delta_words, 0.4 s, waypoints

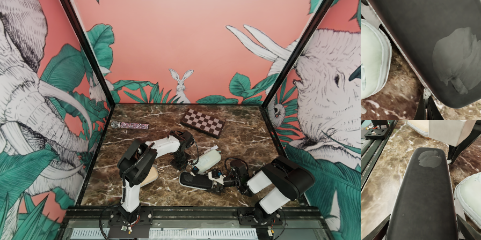R 155 874 283, -90 43 7, 7 -1 100, 77. L 30 872 356, 20 96 -19, -67 -1 -75, 4. Camera 894, 1 78 63, 100 -2 0

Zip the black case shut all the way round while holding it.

R right 3 down 7 near 1 tipnear 1 cw 1 tipright 2 close 41 L left 19 up 2 ccw 15 tipright 1 close 4
